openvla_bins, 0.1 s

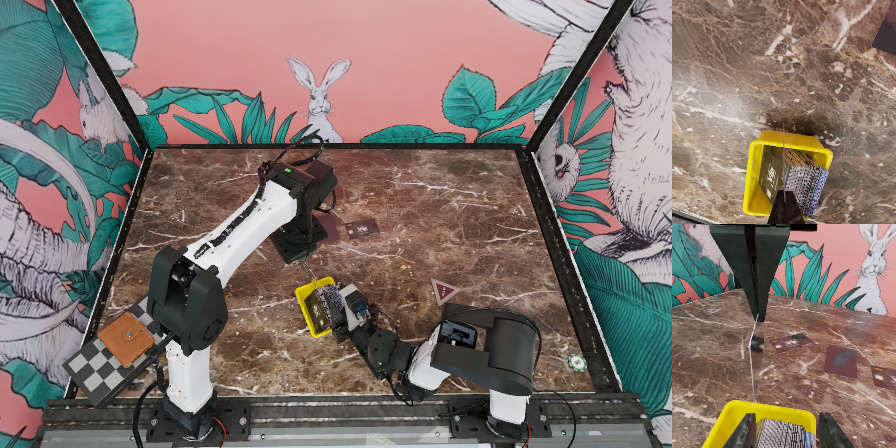R -1 149 840, -54 -69 49, 84 -45 29, 37. L -76 70 850, -2 55 83, 83 -45 32, 0. Camera 893, 1 -54 -84

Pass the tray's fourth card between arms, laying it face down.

126 128 127 129 127 128 96 128 128 128 128 128 128 0
